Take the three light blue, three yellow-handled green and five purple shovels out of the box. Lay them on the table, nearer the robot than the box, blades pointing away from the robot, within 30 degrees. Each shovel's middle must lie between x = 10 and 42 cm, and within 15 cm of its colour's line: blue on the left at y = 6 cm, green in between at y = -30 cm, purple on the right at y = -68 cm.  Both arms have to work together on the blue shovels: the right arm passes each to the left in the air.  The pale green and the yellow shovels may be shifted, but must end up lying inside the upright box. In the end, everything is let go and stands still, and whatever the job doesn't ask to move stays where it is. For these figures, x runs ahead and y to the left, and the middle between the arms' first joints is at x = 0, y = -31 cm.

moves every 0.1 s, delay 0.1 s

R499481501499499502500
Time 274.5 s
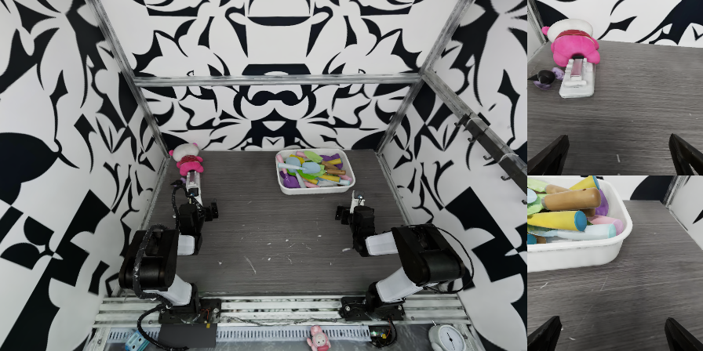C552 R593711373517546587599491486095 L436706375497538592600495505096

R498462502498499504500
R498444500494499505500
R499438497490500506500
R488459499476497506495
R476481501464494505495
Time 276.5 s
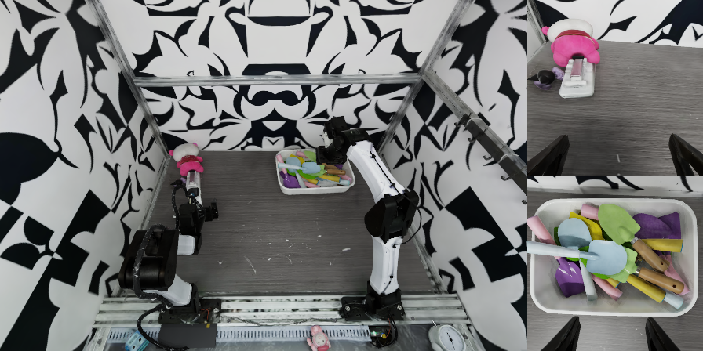C552 R562674404496589546600501507061 L436706375497538592600495505096

R504502497
R504502497
R504502497
R504501497
R504502497
R504501498
R504501498
R504501498
R504501498
R504501498
R497507502499493494500
R490513505500484489500
R485518508501473482495
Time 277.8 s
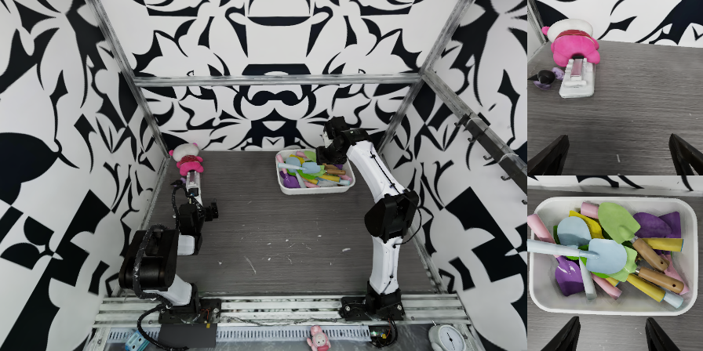C552 R562674404496589545600501507061 L436706375497538592600495505096

R480520510502466478495
R477519512504461475494
R476517514505458474500
R475514516506456473495
R474511517507456472500
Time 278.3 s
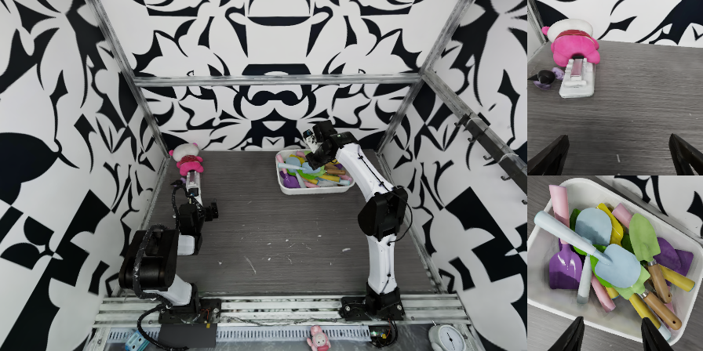C552 R552680408496588548584477549053 L436706375497538592600495505096

R473511518507455472494
R473511518508455472500
R474517519508457473495
R475525521507458473500
R485534523504471480500
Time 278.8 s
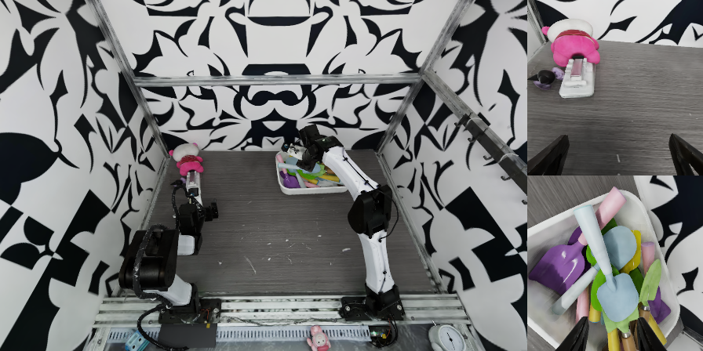C552 R542686413494585552536453581045 L436706375497538592600495505096

R494539523502482487500
R499527513500491494500
R498511504500495498500
hold
hold
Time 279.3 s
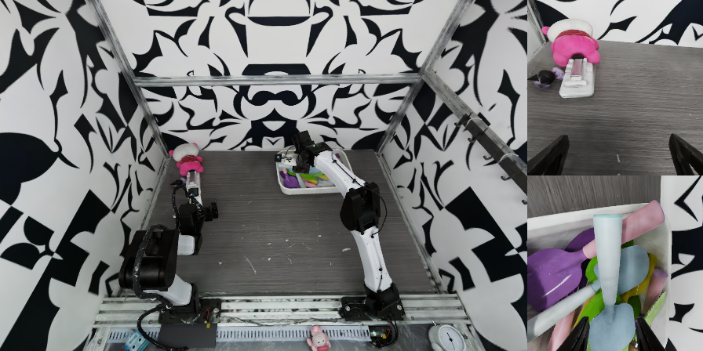C552 R538697418494585552512449585044 L436706375497538592600495505096

R501501498
R501501498
R501500498
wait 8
R495506505500501501500
R488512511502501501500
R490520518
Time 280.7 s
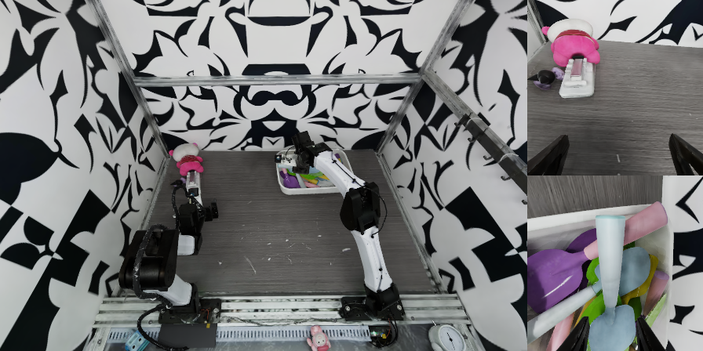C552 R537697418493585552511449585044 L436706375497538592600495505096

R494529522
R499534522
R500531520
R501519516
R500509513
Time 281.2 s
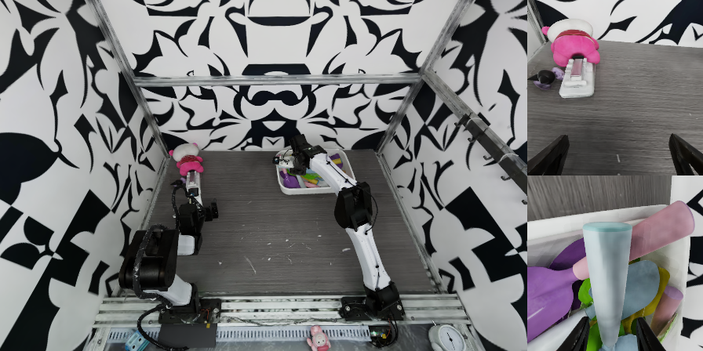C552 R536706423494585552512449585044 L436706375497538592600495505096

R499504507500500500493
R498506503499499500493
R499509501498499499482
R500513499497499499485
R501512501497500499469
